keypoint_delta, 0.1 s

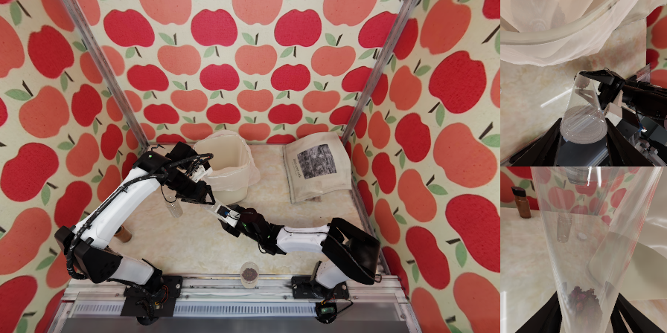R -92 743 375, -73 36 58, 49 -32 81, 53. L -148 632 368, 47 88 2, 83 -44 -33, 55. Camera 877, 1 77 64, 100 -1 0

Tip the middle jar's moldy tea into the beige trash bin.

R503496499508494516496503491 L498498502494504535510497465
